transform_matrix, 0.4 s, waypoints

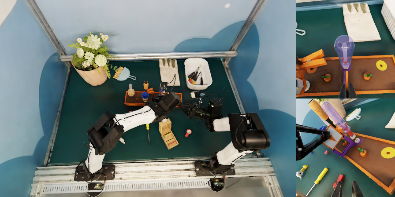R 326 -168 101, 50 82 -27, 61 -55 -57, 16. L 374 -53 134, 81 -8 -59, -11 -99 -2, 2. Camera -88 44 935, 49 -2 -87, -3 -100 1
right matrix: 0.619 0.607 0.499 0.326 -0.121 -0.554 0.824 -0.168 0.776 -0.570 -0.270 0.101; gripper: 0.016
left matrix: 0.581 -0.112 0.806 0.374 -0.081 -0.993 -0.080 -0.053 0.810 -0.019 -0.586 0.134; gripper: 0.002

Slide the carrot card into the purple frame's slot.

right matrix: 0.618 0.608 0.499 0.326 -0.120 -0.554 0.824 -0.168 0.777 -0.569 -0.269 0.101
left matrix: 0.579 -0.110 0.808 0.377 -0.079 -0.994 -0.078 -0.051 0.811 -0.019 -0.584 0.121; gripper: 0.000
